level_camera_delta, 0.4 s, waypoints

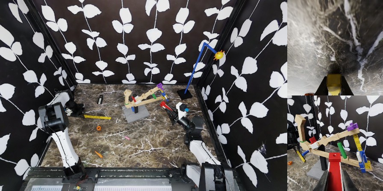R 158 655 436, -68 -4 74, 73 4 68, 23. L -450 873 511, 25 97 -3, 9 1 100, 19. Camera 892, 1 77 64, 100 -1 0

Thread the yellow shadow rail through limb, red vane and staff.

R428429518472517543477 L502423507509502519481
